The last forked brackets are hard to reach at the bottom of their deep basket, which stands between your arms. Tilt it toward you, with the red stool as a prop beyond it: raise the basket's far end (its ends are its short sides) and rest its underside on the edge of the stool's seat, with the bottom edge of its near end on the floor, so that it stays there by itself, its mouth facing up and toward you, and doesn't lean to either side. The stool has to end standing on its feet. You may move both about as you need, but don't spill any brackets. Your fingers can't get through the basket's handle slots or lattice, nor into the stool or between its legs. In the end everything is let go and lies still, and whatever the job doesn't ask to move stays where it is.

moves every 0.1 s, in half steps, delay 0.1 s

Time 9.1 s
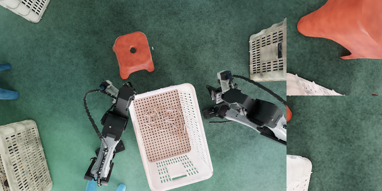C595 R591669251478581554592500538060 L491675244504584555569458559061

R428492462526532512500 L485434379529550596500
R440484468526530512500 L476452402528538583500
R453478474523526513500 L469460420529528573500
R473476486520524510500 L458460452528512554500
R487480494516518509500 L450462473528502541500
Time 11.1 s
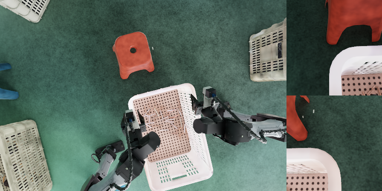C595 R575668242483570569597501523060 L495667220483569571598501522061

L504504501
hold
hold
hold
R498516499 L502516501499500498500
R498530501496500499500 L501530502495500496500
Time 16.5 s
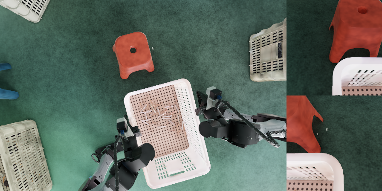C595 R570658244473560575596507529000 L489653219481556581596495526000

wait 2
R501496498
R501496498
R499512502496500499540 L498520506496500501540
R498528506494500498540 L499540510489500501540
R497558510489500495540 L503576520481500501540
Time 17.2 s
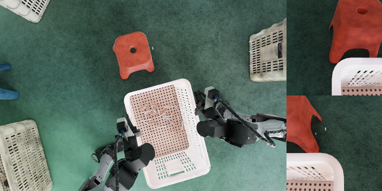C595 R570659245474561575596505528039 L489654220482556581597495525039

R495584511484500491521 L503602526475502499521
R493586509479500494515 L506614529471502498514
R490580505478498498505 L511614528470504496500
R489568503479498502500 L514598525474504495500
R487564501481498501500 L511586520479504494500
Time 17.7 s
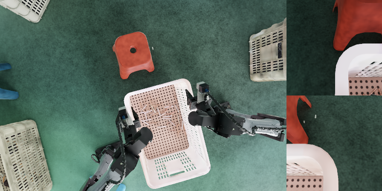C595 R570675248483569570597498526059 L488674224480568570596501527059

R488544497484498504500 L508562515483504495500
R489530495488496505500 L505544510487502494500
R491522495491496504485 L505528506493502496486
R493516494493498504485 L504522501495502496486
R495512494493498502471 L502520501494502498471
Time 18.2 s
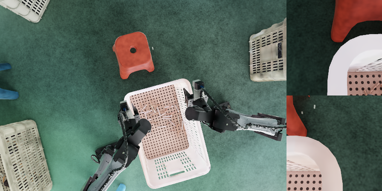C595 R569680249482572567597500526046 L489681226482573566597501526047

R495512494493498502479 L500514500496500499479
R497512495495498503463 L498514499496500499464
R497512495495498503474 L498516499496500501474
R499510496496500501488 L497516497496500501490
R501510496496500501488 L497514497496500501489
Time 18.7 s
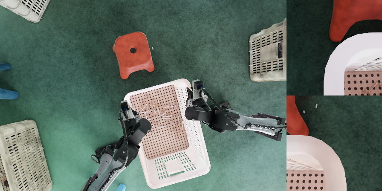C595 R569680249481573566596500527013 L490681226483573566597500525012

R501510496496500501488 L497514497496500501489
R501510496 L497514497
R501510496 L497514497
R501510496 L497514497
R501510496 L497514497
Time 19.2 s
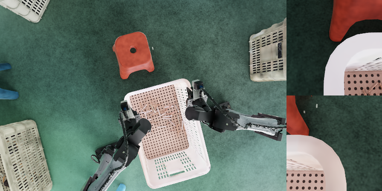C595 R569680249481572566596500527013 L490681226483573566597500525012

R501508496 L497514497
R499498496498500501490 L497502497
R500488494499500502490 L495492494499500502490
R498460493507500504490 L494464492505498504490
R494432492513498506490 L493438488513498506490
R491400493521498508490 L490406485521496508490
R489372495528496512490 L482376484528494510490
R485352500537494517490 L479356488537494511490
R482346503541494518490 L477350491540494514490
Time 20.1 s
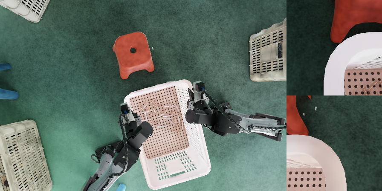C595 R569672247482570569596498526012 L490672224481570569596500526012

R480364505539494517490 L475368493538494513490
R480380505535494516490 L476382495536494512490
R484408506529494515490 L480412498528496510490
R484426504523494515490 L482426499524496509490
R486434504521494514490 L482436499523496509490
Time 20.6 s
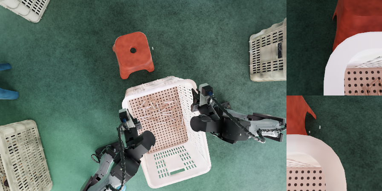C595 R568661247480563575596498527012 L489662224478563575596500528012

R486434504521496514490 L482436499523496509490
R486434504521496514490 L481436501523496509490
R486434504521496514490 L481436501523496509490
R486440504519496514490 L483440501521496508490
R488452505516496511490 L483452501517498507490
R491468504512498510490 L486468504511498505490
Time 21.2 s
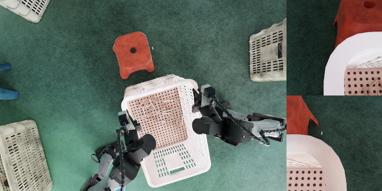C595 R567655248477557579596499529013 L488656223477557579596500528012

R493482502507500506490 L491482504507498504490
R499490502503500505490 L494490505
R502494501 L496494505
L499498504
hold
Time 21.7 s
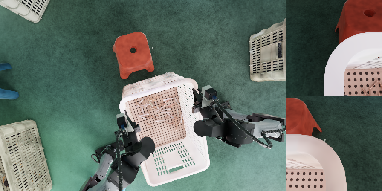C595 R566653248475554580595499530013 L487654223476555580596500529012

hold
hold
hold
hold
hold
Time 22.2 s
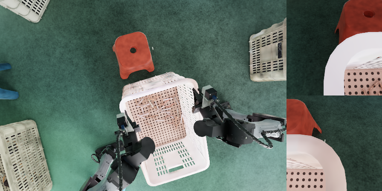C595 R566653248475554581595500530013 L487653224476554580596500528012

R501486498501500504490 L498488499504498501490
R498472499507500504490 L496472499507498504490
R494440500516498509490 L493440496517496507490
R489412503524498511490 L489414495526496510490
R483398510532496511490 L482402497533494509490
R475394516537496511490 L479402500535492510490
R464404529538496511490 L474410511535494510490
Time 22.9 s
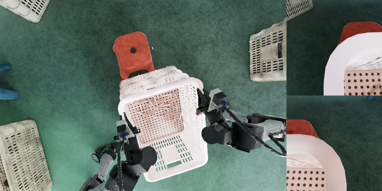C595 R565638249470539587595501532013 L487638224472538588596501529012

R457404542540496514490 L469410520536494512490
R451422561532496511490 L465430542531494509490
R449444575525496507490 L464454560523496507490
R450470579514494502490 L467480570512498501490
R448490579506492502490 L467500572
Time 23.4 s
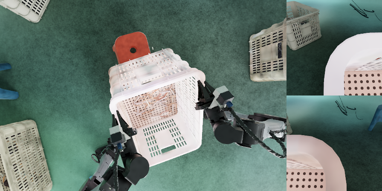C595 R558624259467519592594501534013 L481624231467518593594502533012

R453508570498492499490 L469516566497500497490
R457516563494492498490 L472526561493500496490
R463516548494492498490 L480524546493500494490
R468514539494492498490 L485520537495500494490
R476508526496494499490 L489514524
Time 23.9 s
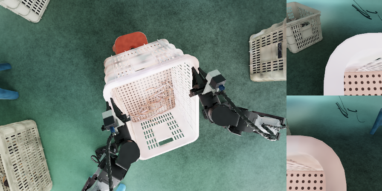C595 R554627269466521592594500534013 L476627240466521592594503534012

R478504519498494499490 L491510518
R481502515498494499490 L494508515
R482502513498494499490 L496508513
R482502513498494499490 L496508513
R482502513498494499490 L496508513
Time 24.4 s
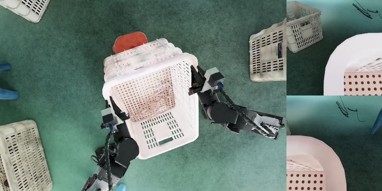C595 R553627270466521592594500535013 L476627241466521592594502535012

R485502508498494499490 L497508512
R489502503 L500506506
R492504500 L503506505
R492504498 L503506503
R494504498 L503506503
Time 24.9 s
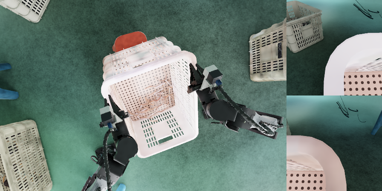C595 R552627271466521592594500535013 L475627242465521591594502535012

R494502498498496501540 L503506503497504497540
R494502498498496501540 L503504503499504498540
R502498492498500499538 L512496495499504496538
R506518487495504488510 L535500487495510494511
R514502473500506485505 L538476469499510498506
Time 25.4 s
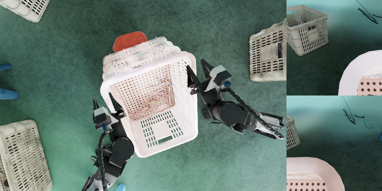C595 R552619270460515591592507539059 L471622242462517591592501539059

R522482460504506487500 L542458456502510501500
R540482462507508483500 L522460446503510505500
R560484472507508481500 L500464442502508507500
R584504499504510478500 L466486444496508507500
R597520516500510479500 L443496446494508505500
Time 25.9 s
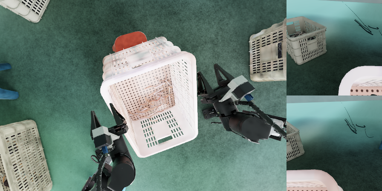C595 R560605263459506591591509540059 L471609232463509592593499538060

R576542524496508478500 L447512460493510502500
R547556526494506477500 L471530479489514503500
R503566518490500476500 L511544505485520502500
R478572512489500474500 L533550522482522503500
R470570510488500476500 L541550524483520501500
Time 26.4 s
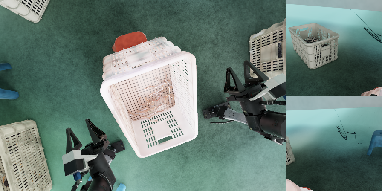C595 R575601266463503593592509537059 L458604223458505591591498542060

R471570508488502476500 L540548522483518501500
R473570509488502476500 L536548521485518500500
R472570511488502476500 L536546521485518500500
R476566512490502476500 L532540518488516499500
R483552508493502481500 L523522509492512498500
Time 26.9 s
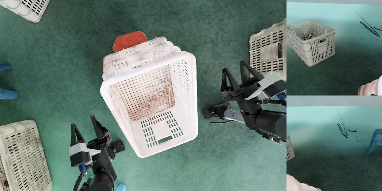C595 R572606267463508592593504537059 L461609226463510592593502537060

R493530502495502490500 L513510504497506497500
R502508499 L506504502
R506496500
R506492500
R506492500 L498496499
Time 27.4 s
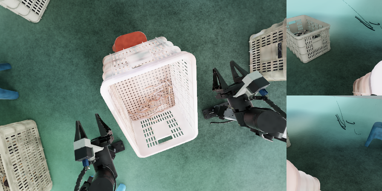C595 R571611267463513592593500537059 L462611226466513593594502534060

R506490500 L498496499
R504490499 L498494499
R504492499 L498496499
R502494499 L499496498
L499494498
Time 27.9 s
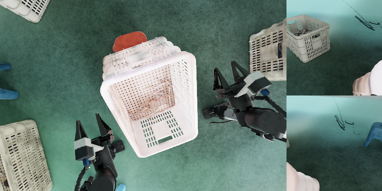C595 R572611267464512592593500536059 L462611227466513593594502534060

L499494498
L499494498
L499494498
L497494497
L497496497
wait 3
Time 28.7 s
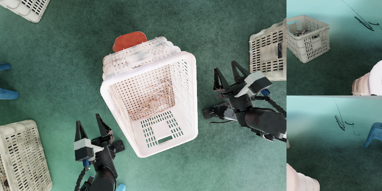C595 R572610268464512593593501536059 L462611226466512593594502534060

hold
hold
hold
hold
hold
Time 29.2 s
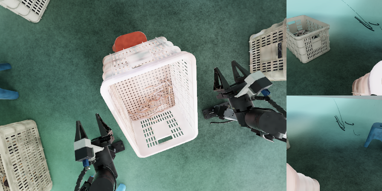C595 R572610268464511593593501536059 L462611226466512593594502534060

hold
hold
hold
hold
hold
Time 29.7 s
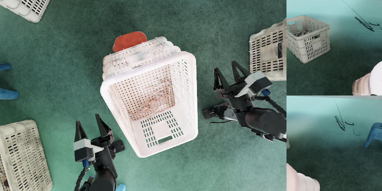C595 R572610267464511593593501536059 L462610226466512593594501534060

done
